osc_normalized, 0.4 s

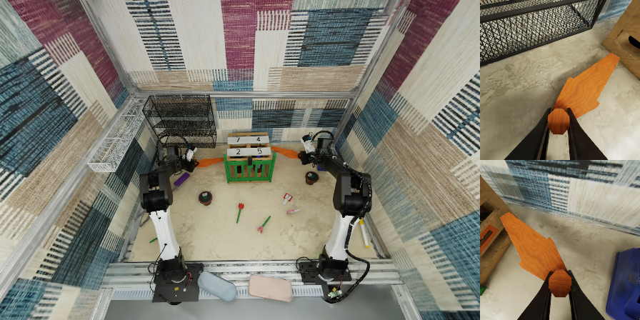R 555 -304 106, 70 28 -65, 34 -94 -4, 22. L 561 312 48, 62 -40 -67, -52 -86 3, 22. Camera -124 30 897, 64 1 -77, -1 -100 -2

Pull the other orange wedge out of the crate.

[0.214, 0.030, -0.173, -0.001, 0.041, -0.024, 0.77, -0.002, -0.002, 0.001, -0.006, -0.005, -0.004, 0.76]
